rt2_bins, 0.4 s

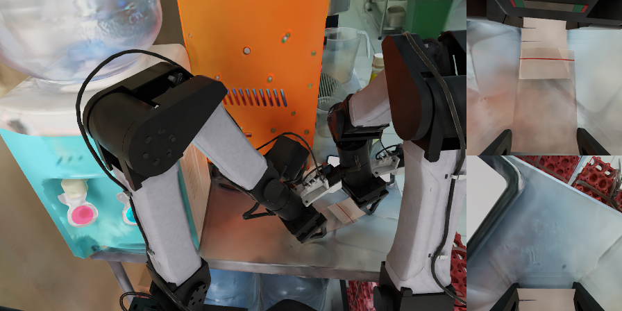R 315 -164 14, 14 -27 -95, -89 -45 0, 55. L 245 -50 14, 32 -52 -80, -85 -53 0, 66. Camera -248 6 565, 78 16 -60, 14 -99 -8

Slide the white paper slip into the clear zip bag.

0 128 129 128 129 128 127 109 128 128 128 128 128 128 77
